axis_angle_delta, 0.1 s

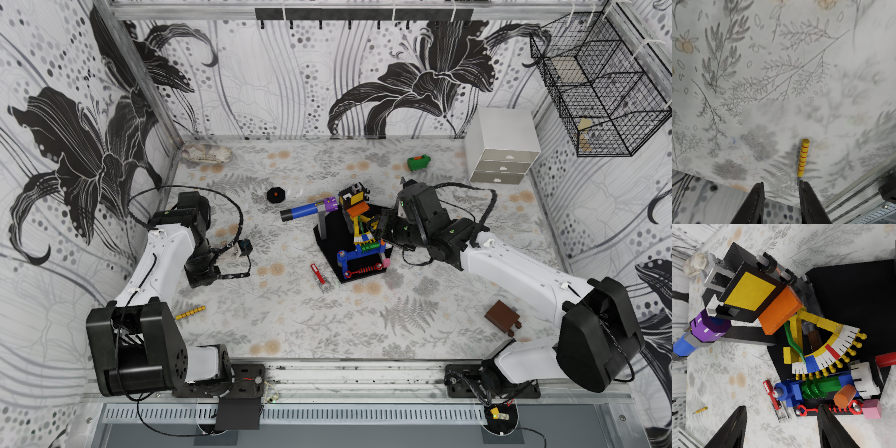R 308 -56 165, 50 50 -71, -4 -80 -59, 50. L 212 351 107, 0 14 -99, -90 -44 -6, 23. Camera -125 39 903, 52 1 -86, 0 -100 -1

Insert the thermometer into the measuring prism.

right position: 0.0 0.0 0.0; rotation: 0.74 -0.02 0.67 0.1; gripper: 5.0
left position: -2.3 2.1 -1.6; rotation: 0.64 0.69 -0.34 6.5; gripper: 2.2
